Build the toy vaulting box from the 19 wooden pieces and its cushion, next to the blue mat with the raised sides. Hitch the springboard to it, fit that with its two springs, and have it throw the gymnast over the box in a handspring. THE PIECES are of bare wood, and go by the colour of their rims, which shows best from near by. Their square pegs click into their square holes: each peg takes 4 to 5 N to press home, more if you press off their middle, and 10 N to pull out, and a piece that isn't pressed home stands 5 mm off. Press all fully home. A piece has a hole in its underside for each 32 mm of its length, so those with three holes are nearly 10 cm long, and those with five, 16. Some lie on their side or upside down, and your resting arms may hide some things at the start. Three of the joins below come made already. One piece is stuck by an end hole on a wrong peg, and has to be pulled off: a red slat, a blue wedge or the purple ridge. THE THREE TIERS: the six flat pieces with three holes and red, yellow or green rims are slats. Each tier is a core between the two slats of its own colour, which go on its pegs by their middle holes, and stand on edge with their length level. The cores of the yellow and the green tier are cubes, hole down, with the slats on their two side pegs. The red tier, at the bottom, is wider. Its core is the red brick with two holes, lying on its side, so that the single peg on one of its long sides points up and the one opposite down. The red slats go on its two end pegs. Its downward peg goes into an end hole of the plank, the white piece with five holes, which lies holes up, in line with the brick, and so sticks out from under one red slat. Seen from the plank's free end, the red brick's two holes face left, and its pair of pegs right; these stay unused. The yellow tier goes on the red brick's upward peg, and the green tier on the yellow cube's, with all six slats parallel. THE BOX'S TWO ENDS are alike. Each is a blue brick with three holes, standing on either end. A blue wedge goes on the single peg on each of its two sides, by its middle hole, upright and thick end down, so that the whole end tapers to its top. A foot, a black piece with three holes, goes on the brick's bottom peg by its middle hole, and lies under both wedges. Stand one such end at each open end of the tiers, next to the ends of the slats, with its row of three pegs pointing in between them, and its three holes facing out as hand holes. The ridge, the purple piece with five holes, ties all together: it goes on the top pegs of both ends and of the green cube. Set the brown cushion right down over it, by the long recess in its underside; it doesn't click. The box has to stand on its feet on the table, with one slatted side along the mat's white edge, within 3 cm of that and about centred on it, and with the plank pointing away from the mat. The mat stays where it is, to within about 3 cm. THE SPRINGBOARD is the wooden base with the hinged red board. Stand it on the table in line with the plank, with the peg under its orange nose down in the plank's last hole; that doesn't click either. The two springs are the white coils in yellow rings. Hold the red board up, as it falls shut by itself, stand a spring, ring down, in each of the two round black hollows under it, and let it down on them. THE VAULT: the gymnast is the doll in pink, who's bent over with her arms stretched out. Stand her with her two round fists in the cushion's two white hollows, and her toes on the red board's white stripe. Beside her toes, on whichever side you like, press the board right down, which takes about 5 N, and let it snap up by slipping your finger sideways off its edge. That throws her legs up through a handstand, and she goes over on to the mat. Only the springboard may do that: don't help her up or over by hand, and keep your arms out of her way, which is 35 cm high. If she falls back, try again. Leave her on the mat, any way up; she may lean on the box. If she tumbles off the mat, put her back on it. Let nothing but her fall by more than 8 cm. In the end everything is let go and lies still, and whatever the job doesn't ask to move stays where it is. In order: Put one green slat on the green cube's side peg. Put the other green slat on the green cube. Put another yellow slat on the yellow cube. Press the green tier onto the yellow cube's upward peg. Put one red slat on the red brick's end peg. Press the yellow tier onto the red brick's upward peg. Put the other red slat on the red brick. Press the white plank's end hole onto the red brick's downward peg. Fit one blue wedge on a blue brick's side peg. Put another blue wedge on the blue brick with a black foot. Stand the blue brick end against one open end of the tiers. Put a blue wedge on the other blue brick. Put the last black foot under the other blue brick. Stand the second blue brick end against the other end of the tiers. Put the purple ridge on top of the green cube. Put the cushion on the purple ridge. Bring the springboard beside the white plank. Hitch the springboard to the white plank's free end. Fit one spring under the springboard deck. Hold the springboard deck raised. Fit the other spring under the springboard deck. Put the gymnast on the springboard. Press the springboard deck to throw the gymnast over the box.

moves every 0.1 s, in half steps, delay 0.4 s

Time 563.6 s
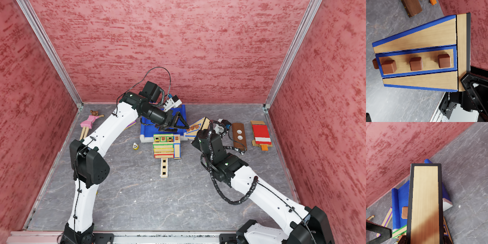C549 R520660375488547588575562477031 L498661381580558487548424457095

R559456491481482514490 L432492504496470502500
R561454487476484520490 L438480499505462490500
R542468478468478527490 L449480494512456481500
R518490474461474533490 L457500486510452475500
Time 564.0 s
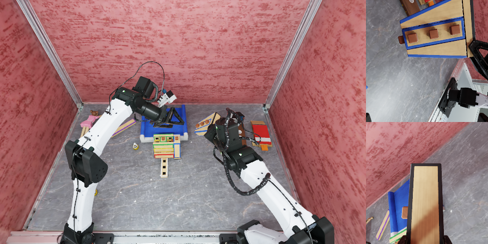C549 R531655378485553584572563473031 L492659381581558489549423459095

R500510472455476536490 L466504497513452469500
R480524472453476538490 L469506509515452465500
R470522472453480538490 L471508513513452461500
R470518474455484540490 L471500515512454457500
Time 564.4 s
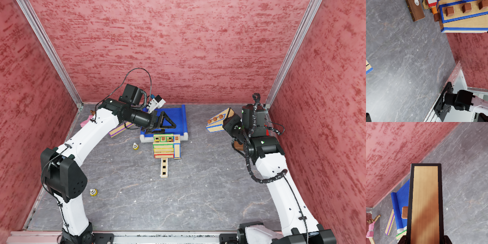C549 R545647379479559578565568466031 L485658374586551501548419466095

R470514476453490540490 L473490512514454453500
R472512476453494542490 L485480517512460457500
R472510476452496544490 L498474520511464461500
R470508474452498546490 L509472529510470471500
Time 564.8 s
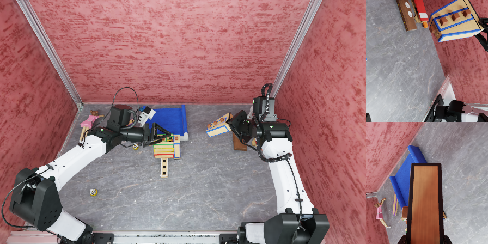C549 R544651379464570561556569455031 L482662368593534515537412470095

R466504475452500546490 L507480536506472479500
R458500476454502548490 L495492541503474490500
R450498476454504550490 L487512541498474496500
R442496477454506552490 L481524540494476501500
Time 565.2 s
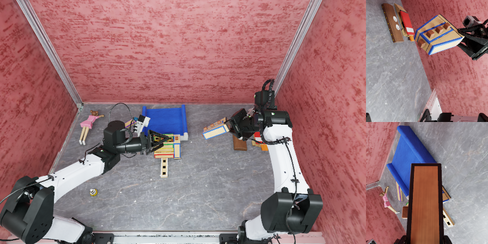C549 R543653379452574547545567441031 L484661365596516524523408469095

R434494480452506552490 L481526536492476501500
R422494481452506554490 L481528534492478503500
R408492482452506554490 L481530534492478503500
R402492476454504552490 L481532532492478503500
